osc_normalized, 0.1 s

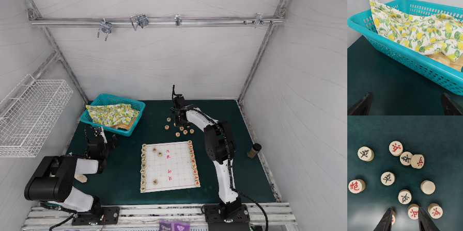R 482 -117 68, 41 4 -91, 11 -99 0, 35. L 376 330 79, 88 21 -42, 24 -97 1, 93. Camera -127 -52 872, 64 -1 -77, -2 -100 0

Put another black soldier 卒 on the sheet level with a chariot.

[0.001, 0.000, -0.018, -0.001, 0.006, -0.002, 0.26, 0.000, 0.000, 0.000, 0.000, 0.000, 0.000, -1.00]
